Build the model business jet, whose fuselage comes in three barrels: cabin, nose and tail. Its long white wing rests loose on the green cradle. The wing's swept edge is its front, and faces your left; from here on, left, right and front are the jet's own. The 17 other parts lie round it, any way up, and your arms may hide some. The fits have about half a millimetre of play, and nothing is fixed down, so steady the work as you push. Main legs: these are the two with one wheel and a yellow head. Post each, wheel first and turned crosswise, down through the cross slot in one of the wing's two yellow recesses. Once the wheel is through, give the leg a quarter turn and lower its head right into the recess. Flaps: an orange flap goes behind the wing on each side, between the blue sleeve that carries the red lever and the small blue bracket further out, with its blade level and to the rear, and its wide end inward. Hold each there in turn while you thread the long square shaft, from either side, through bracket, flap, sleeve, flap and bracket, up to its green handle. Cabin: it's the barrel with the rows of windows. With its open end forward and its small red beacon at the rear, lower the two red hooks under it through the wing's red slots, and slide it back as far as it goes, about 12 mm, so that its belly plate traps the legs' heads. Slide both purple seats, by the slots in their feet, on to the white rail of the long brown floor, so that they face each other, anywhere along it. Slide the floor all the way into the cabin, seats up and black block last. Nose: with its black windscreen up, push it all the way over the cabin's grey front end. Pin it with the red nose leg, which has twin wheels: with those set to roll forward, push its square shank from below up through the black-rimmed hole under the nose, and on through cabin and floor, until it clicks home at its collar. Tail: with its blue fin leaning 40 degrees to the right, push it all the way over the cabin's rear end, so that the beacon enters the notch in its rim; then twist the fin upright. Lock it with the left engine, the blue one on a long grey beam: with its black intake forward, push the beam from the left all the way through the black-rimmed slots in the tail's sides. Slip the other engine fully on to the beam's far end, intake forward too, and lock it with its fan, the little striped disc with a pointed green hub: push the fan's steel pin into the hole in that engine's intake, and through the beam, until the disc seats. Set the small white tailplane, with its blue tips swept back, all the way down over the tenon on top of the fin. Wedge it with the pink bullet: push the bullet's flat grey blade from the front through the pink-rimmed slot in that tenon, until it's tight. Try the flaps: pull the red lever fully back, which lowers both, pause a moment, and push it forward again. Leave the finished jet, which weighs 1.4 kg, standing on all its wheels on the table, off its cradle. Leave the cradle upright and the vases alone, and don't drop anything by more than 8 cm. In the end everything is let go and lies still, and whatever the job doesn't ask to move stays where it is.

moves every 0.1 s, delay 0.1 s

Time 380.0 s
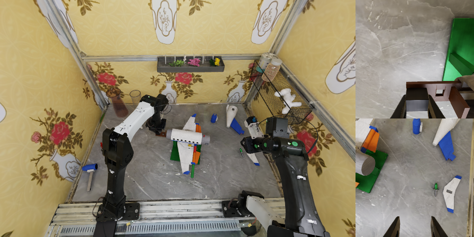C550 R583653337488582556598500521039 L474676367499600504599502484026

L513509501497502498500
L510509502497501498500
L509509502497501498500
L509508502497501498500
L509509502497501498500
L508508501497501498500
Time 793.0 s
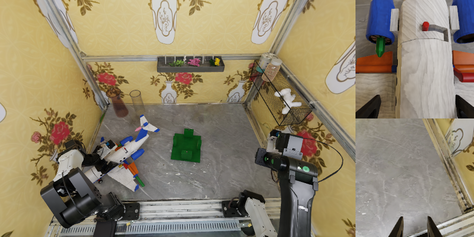C550 R597652320517582554595500469030 L413688332539581543569505428091

L493504482489499503500
L488496478489499503500
L485487476490499504500
L484482475490500504500
L487482473489501503500
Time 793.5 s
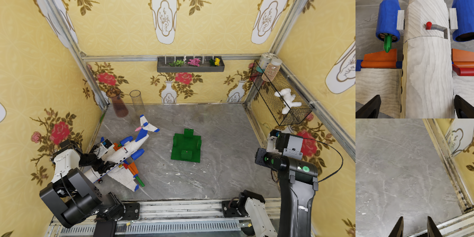C550 R597652320517582554595500469030 L410682331538581544570506429091

L489482472489502503500
L490483470488502502500
L491483470488502501500
L495492473488502501500
L499501477487502501500
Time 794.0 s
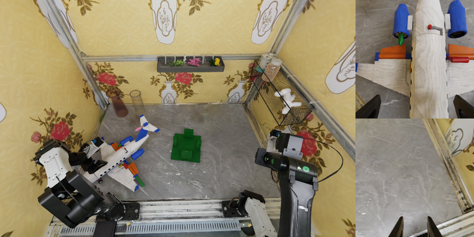C550 R597652320517582554595500469030 L404671327536581546571509430091

L503509479487502500500
L501510481488502501500
L499510483488501501500
L499510484488501502500
L498509485489501502500
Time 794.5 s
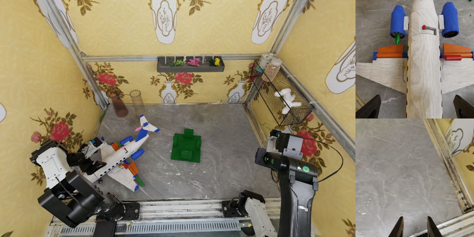C550 R597652320517582554595500469030 L406672325538582542570505428091

L496508488491500502500
L496506492493500502500
L496504495496500502500
L497502498
L498501500
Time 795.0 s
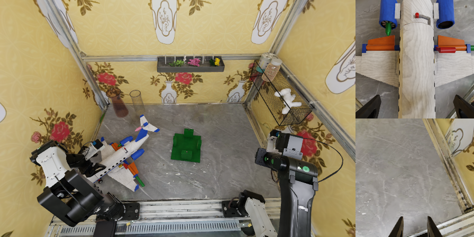C550 R597652320517582554595500469030 L406673322537586535569500428091

hold
hold
hold
hold
hold
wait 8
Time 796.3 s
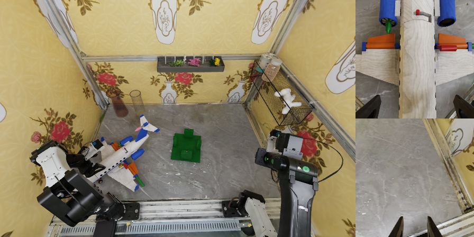C550 R597652320517582554595500469030 L405674322536586535569500428091

done
